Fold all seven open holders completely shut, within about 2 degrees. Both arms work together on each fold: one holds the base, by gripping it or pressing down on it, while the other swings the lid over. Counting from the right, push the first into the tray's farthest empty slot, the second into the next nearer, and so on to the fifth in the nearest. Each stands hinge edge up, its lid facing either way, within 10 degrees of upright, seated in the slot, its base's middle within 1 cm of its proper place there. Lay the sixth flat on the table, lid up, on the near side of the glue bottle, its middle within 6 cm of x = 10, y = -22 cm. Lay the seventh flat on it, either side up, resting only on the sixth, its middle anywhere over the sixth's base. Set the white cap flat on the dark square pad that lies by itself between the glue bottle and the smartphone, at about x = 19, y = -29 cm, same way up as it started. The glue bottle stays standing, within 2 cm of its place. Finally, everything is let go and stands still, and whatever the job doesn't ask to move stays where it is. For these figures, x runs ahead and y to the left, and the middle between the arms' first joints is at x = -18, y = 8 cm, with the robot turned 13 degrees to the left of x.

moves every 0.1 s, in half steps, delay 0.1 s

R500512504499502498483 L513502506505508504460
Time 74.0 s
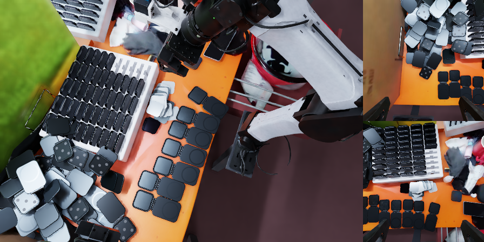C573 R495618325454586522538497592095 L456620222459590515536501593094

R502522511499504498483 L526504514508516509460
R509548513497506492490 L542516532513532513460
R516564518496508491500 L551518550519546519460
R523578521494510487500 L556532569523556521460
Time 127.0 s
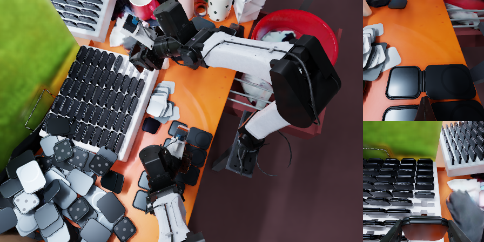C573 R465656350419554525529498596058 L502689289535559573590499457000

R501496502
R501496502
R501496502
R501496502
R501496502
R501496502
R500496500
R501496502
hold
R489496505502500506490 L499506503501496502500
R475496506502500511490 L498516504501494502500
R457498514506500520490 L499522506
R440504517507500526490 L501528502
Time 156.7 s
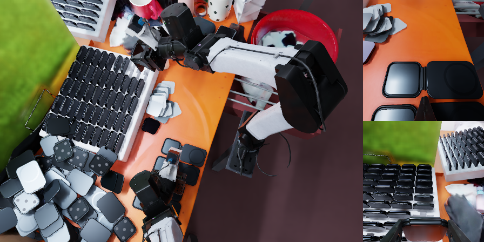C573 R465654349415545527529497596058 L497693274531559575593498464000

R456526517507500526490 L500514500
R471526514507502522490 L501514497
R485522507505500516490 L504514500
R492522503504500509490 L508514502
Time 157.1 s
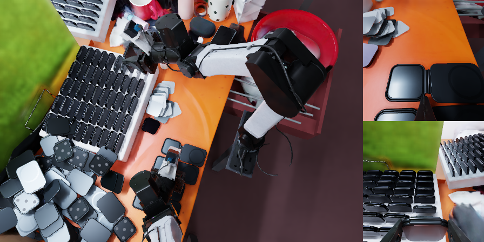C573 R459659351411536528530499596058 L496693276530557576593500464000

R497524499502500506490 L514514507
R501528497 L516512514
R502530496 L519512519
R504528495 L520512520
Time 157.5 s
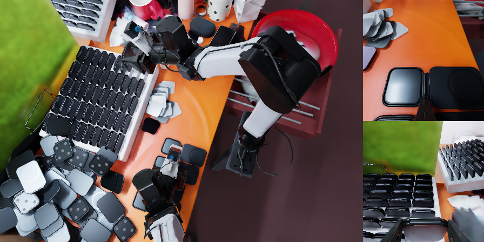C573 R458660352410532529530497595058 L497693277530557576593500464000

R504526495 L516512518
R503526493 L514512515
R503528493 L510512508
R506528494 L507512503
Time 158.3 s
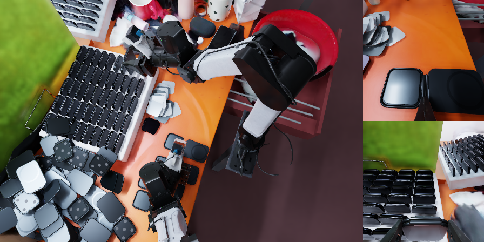C573 R458663352410533529530498595058 L500693281529557576593500464000

L504512495
L503512493
L503510493
L505510492
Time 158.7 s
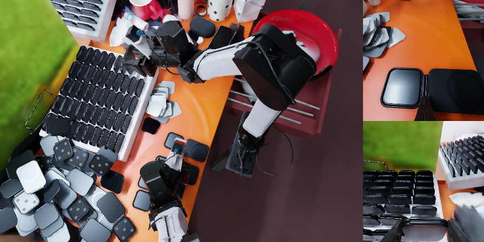C573 R458663351410533529530498595058 L500693282529557577593500464000

L505510492
L505510492
L503510493
R500504500 L503502493497500499500
R500506500 L503492493
R500510500 L501484494
R498514501 L501474494
R498518501 L497466492502500499500
R498520501 L497458492
R498522501 L494448494508502502500
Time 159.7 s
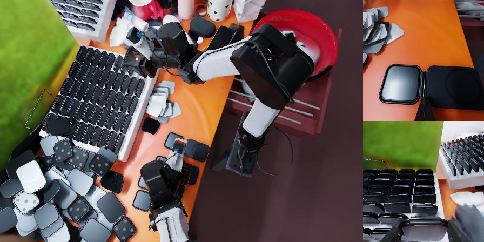C573 R458665351410533529530499595058 L501693280529561574594498465000

R498524501 L491440497511502502500
R497524502 L491430504515502505500
R496524500 L489424509519502507500
R496522500 L500426514523510514500
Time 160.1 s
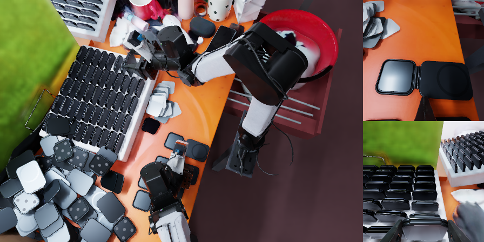C573 R458668351410533528530499595058 L502691277530564571594494465000

R496520500 L513430516526516521500
R497518502 L524440518527522528500
R499522503 L531446518530526531500
R501524502 L532450517531528533500
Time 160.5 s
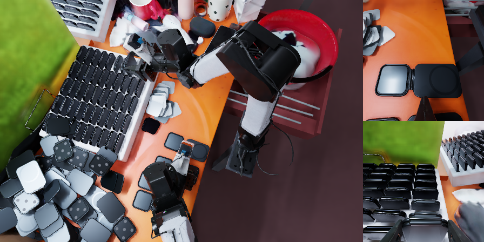C573 R457670351409532528529498596058 L505688276531565570591500459000

R506528501 L528450518533526533500
R506528501497502495490 L529444522536528534500
R506528501496502493490 L528440525538528533500
R506528501496502493514 L526440529538526533500
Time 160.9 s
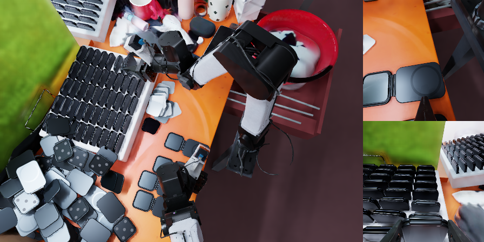C573 R457670351409530528529497596058 L512689274533567567584511447000

R506526501495502492511 L521442529537522528500
R506522501496502493508 L516446528535518525500
R506510501496502493500 L508450528536516522500
R509492499496502493500 L502454529535512518500
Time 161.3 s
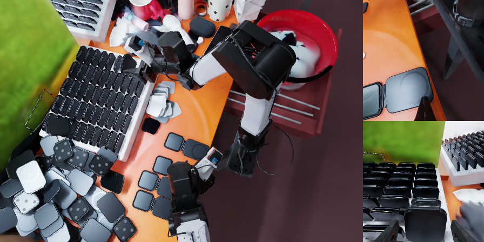C573 R457672351409531528529498596069 L517689274533568565576522438000

R513476499495502492500 L498456530533510514500
R522444493497502492500 L493458530532506508500
R525416491497502492500 L493464530528506506500
R534428468496504483500 L492466529527504504500
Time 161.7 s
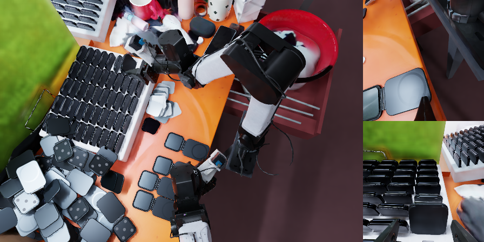C573 R460669349410535527529500596069 L518690274533567566572527437000

R541454450492506472500 L492464529527504504500
R555498426487508458500 L492460529527504504500
R561528410484508449500 L492458529527504504500
R570544402481510441500 L492458529525504503500
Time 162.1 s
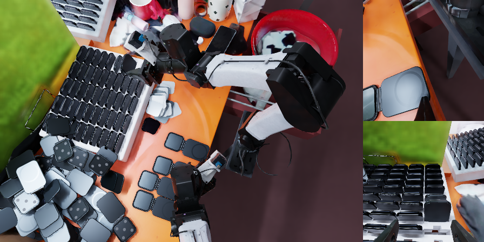C573 R464659340414543526529500596069 L518692274533567567572528436000

R580552399480514436500 L491458527525504503500
R588554396479516435500 L493458526524504504500
R590546396481518434500 L495458525523504502500
R594538394483520433500 L495458525523504502500
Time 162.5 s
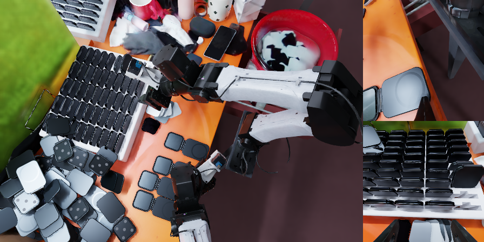C573 R473666320429568520528501596069 L517692274532566567571530437000

R598534389483522433500 L496460524522502500500
R598542394484522432509 L496464519519502500500
R596548402483524430509 L498470516514502500500
R579566435485522433505 L498478511510502501500
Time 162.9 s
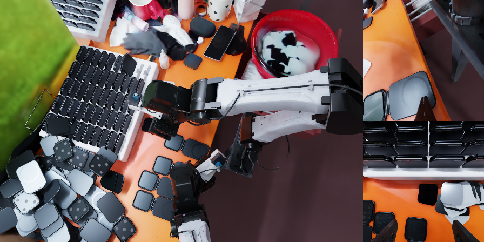C573 R483672299454588513529502596075 L517689276533562571571534438000

R562576463486518438500 L500488507
R543572489489514450500 L499496503
R525558494488508460500
R512538500490504473500
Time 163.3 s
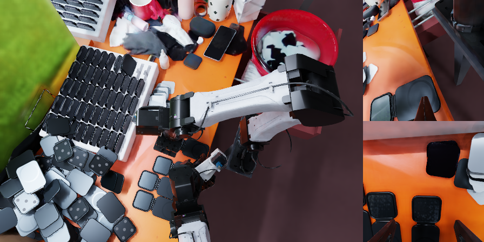C573 R492686291484599507535499594077 L517687277533560573570536438000

R507528503493504478500
R508516505495502484500
R506508506497502488500
R504498507500500493500
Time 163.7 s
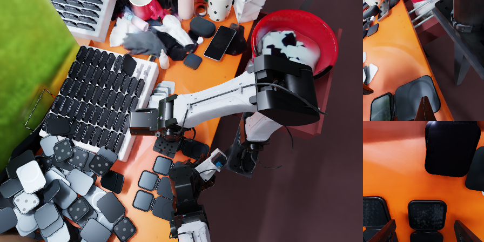C573 R493692290495600503537499593077 L517687277533560573570536438000

R504494507
R503492505
R503492505
R504492507
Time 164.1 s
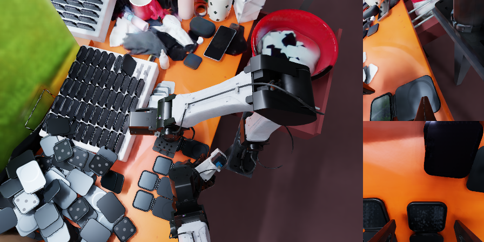C573 R493692290496600503537499593077 L517687277533560573570536438000

R504492507
R506494506
R508496505
R509500503
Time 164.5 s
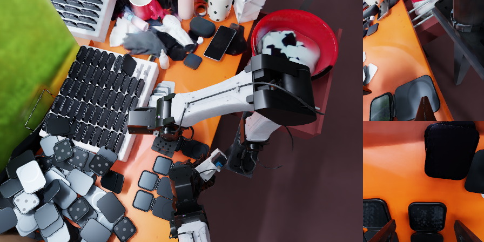C573 R493691290496600503537499593077 L517687277533560573570536438000

R507500503
R504500502
hold
hold
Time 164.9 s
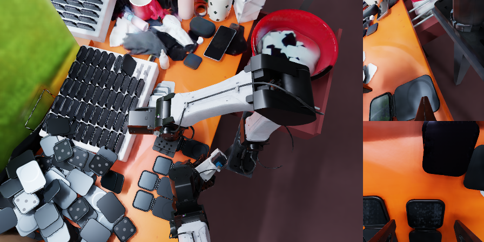C573 R494691291498600503537498593077 L517687277534560573570536438000

hold
hold
R497482502503500508460
R497464502507500515460
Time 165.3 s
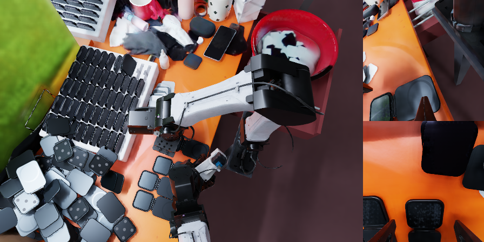C573 R494691291498600504537497593068 L517687277533560573570536438000

R485426507514496533471
R475396514520494549492
R457390547521486562500
R445400581522480564500
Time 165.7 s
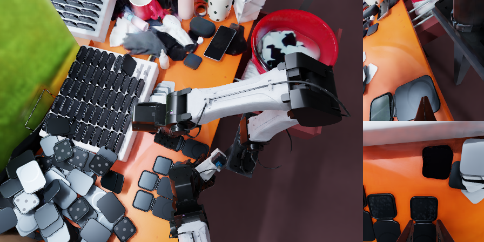C573 R490679293479597510535498594031 L517687277533560573570536438000

R439432620521480555500
R434450638521478551500
R434462640519474547500
R431464637519472547500
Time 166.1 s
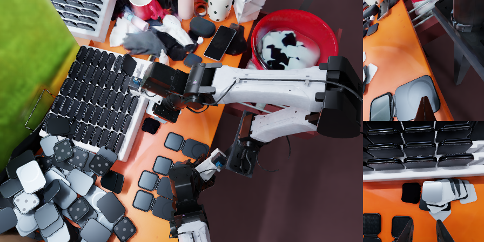C573 R484668314455587519535497594031 L517687277533560573570536438000

R427466638518474546500
R422460641520476546500
R411470624520482542500
R406488606518486539500
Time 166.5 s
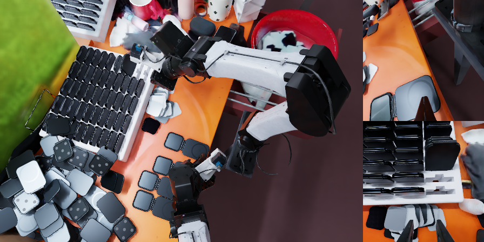C573 R479669339444580522533497594031 L517687277533560573570536438000

R416512561512488526500
R427526531505490518500
R444518510503492512500
R453512502499494510500
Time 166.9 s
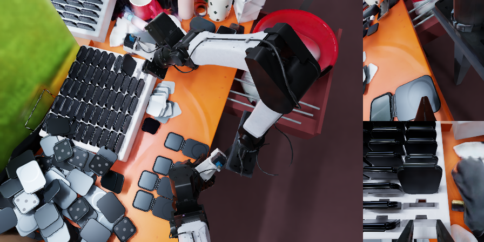C573 R471677349440577522531497595031 L517687277533560573570536438000

R461496499500494512500
R467486500503496512500
R474480500503496512500
R474478500503496512500
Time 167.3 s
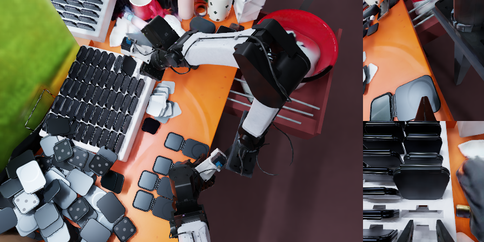C573 R469680349440577521530498595031 L517687277533560573570536438000

R476480499503496512500
R476480499503496512500
R478482500502496511500
R484486498501498509500
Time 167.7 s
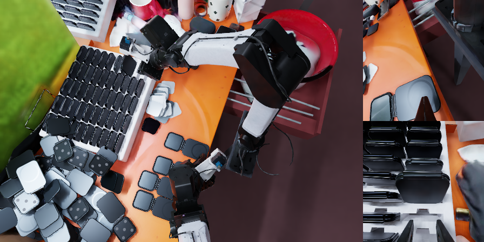C573 R467679349438576521529497596031 L517687277533560573570536438000

R490492499
R496496498
hold
R503502498
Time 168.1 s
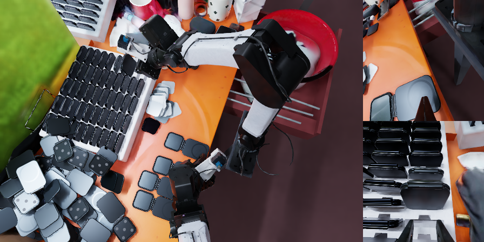C573 R465677349435573521528497596031 L517687277533560573570536438000

R503502498
R503502498
R503502498
R504502500
R504502500
R503502498
R503502498
R497506499
R492508503
R486510504
R481512507
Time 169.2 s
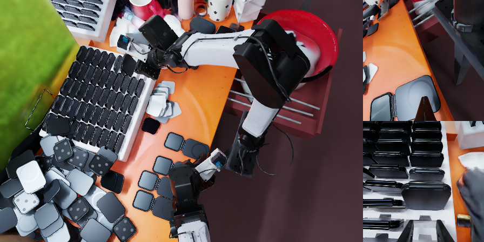C573 R465677349435573521528498596031 L517687277533560573570536438000

R476514511
R474508515
R473504517
R476502518
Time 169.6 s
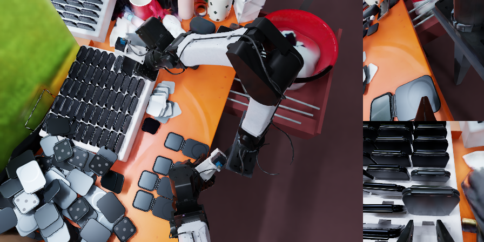C573 R462679348436574519528499596031 L517687277533560573570536438000

R478504517
R479506516
R484504515
R485504514
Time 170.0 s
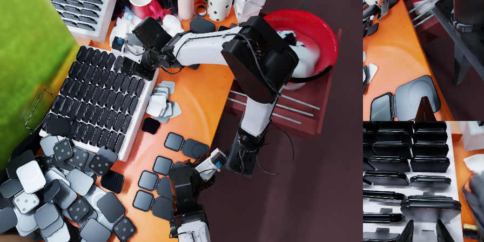C573 R460680349435574519528499596031 L517687277533560573570536438000

R491502513
R498502511
R504498509
R512496507
R521490503
R531484499
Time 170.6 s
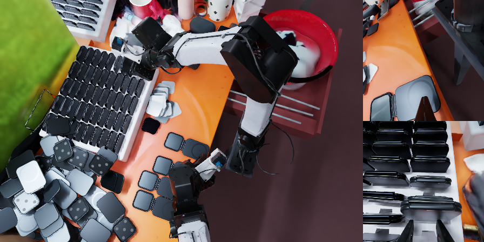C573 R460680349436574519528499596031 L517687277533560573570536438000

R534474497
R535472499
R532480498
R527490494
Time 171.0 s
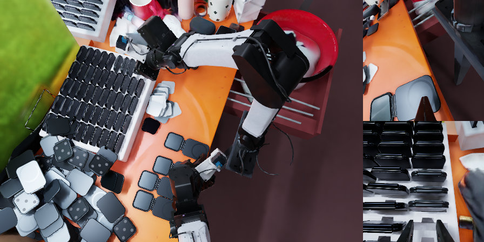C573 R464676348435573521529498596031 L517687277533560573570536438000

R520498494
R514500496
R513502499
R512500500
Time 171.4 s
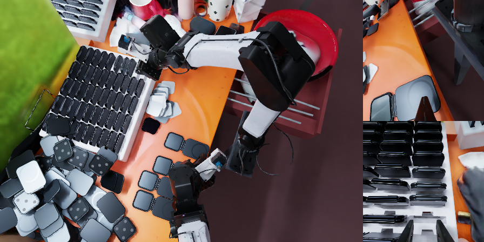C573 R466675348435573521529498596031 L517687277533560573570536438000

R510500501
R510498501
R507498500
R504500500
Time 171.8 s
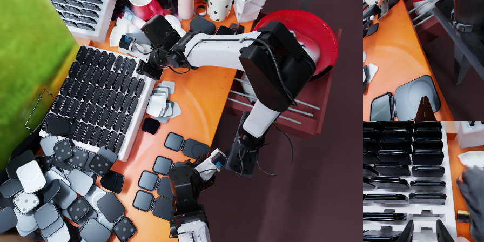C573 R467675348435573521529498596031 L517687277533560573570536438000

hold
hold
hold
hold
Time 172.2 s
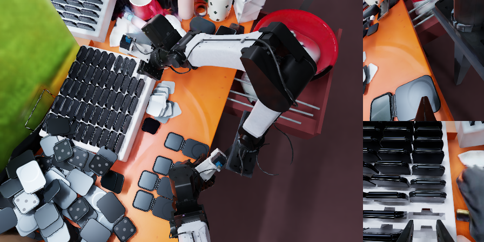C573 R467675348435574520528498596031 L517687277533560573570536438000

hold
R516488495498500497540
R530476488496500493540
R550460467494502487521
R563450447492504484500
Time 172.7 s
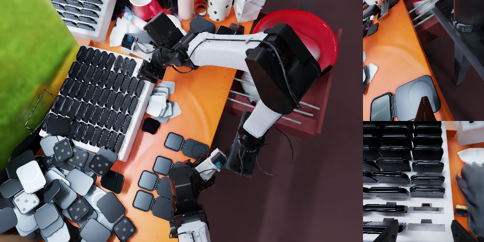C573 R470673347437575520528498596070 L517687277533560573570536438000

R565470408492506477500
R566498381489510469500
R563530357485512462500
R565544358483518459500
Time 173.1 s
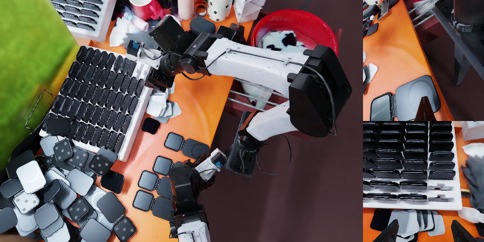C573 R478665332441579518527498596070 L517687277533560573570536438000

R566542367486524459500
R565536372488528460500
R564540378490528459508
R563548383491528456508
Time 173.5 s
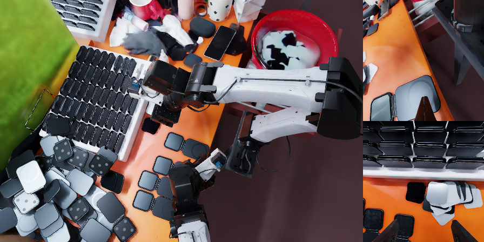C573 R485670306456589511527501596071 L517687277533560573570536438000

R554570418487526451505
R543590448487524447500
R528590484490520452500
R516574495491512463500
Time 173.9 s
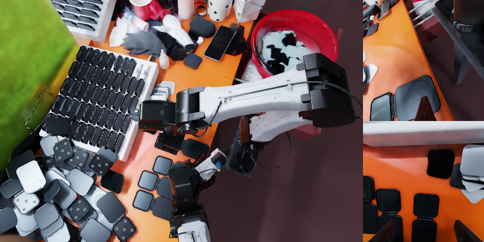C573 R492681291480598506532500595077 L517687277533560573570536438000

R506550501494508475500
R499536503495506482500
R495524503499504487500
R493516504501504490500
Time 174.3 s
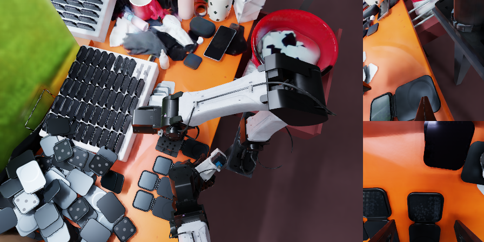C573 R495690290495600502535499594077 L517687277533560573570536438000

R492508505501502494500
R493506504
R493502504
R493502504
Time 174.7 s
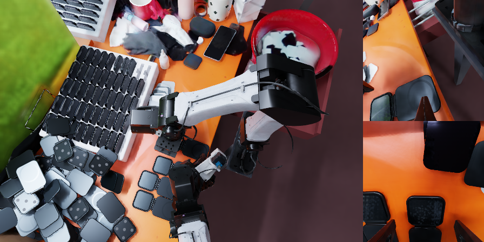C573 R495691290496600501536500593077 L517687277533560573570536438000

R495502503
R495502503
R498502504
R500502504
R503502505
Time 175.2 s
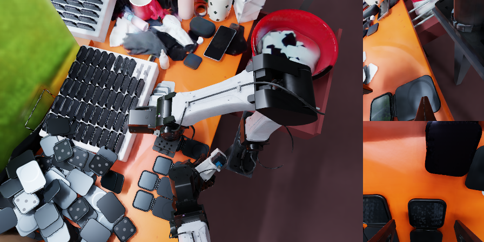C573 R494691290497600501536500593077 L517687277533560573570536438000

R505500504
R504500502
hold
hold
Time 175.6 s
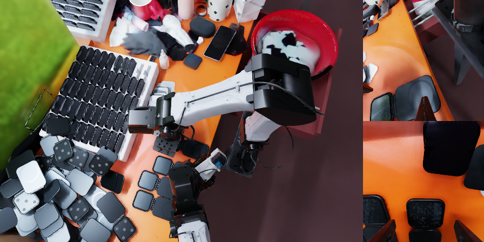C573 R494691291498600502536499593077 L517687277533560573570536438000

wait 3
R489512502500498504500 L500506500500496500500
R478522507503496508500 L502512499500494500500
R484530505502496506500 L501516497500494500500
R492534503499498503500 L503520493
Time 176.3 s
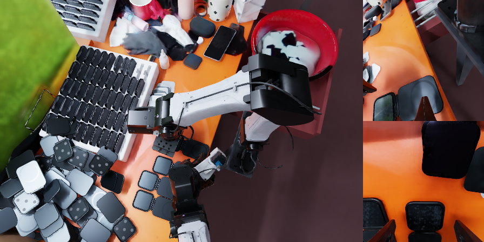C573 R493692291497600503537498593077 L516687278532559574571538440000

R506528501500498500500 L505524490
R513524501500498496500 L506522491
R514518500 L508520490
R513514501 L508522490
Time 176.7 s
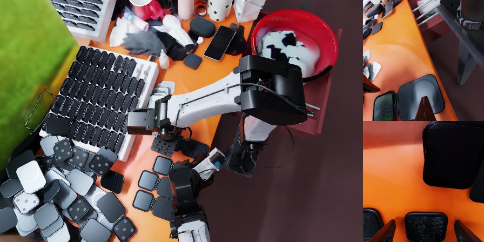C573 R492695291497600503537498593077 L516688278530559575571538441000

R512512500 L507522488
R512512500 L507522488
R510512501499496498492 L509522487
R510512501499496498492 L507522486
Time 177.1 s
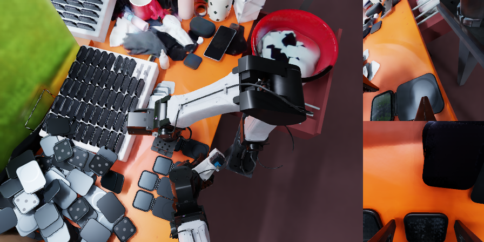C573 R492696291497600503537498593076 L516689278530559575572538441000

R512512500499496498479 L507522486
R510510501499498498483 L507522486
R504504500500498500483 L506524484
R503500501500500500489 L507526481
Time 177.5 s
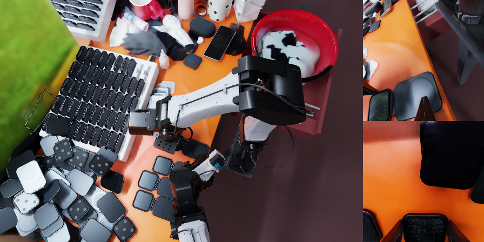C573 R493696291497600504536498593057 L516690277530559575572538441000

R496498500500500504490 L506528480
R490494499502500511490 L507526481
R482488502508500523490 L508524483
R476482504513502535490 L507526481
